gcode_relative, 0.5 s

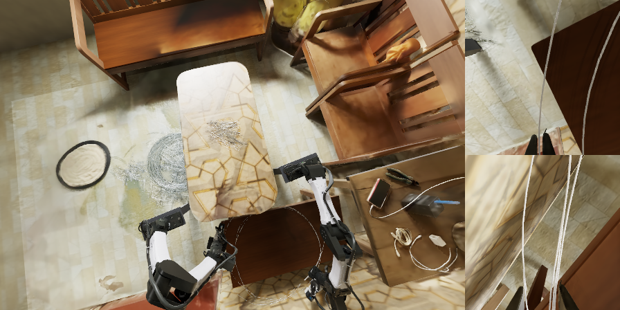R -582 -244 -96, -30 18 -94, 88 44 -19, 27. L -198 179 -99, 9 -7 -99, -58 -82 1, 3. Camera 99 -25 886, 13 -5 -99, -37 -93 0

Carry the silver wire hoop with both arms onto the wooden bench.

T1 G91 G1 X0.3 Y0.7 Z-9.1 A-0.2 B-0.4 C0.2 S0.1
T2 G91 G1 X0.6 Y0.4 Z-6.3 A-0.1 B-0.4 C-0.1 S0.0
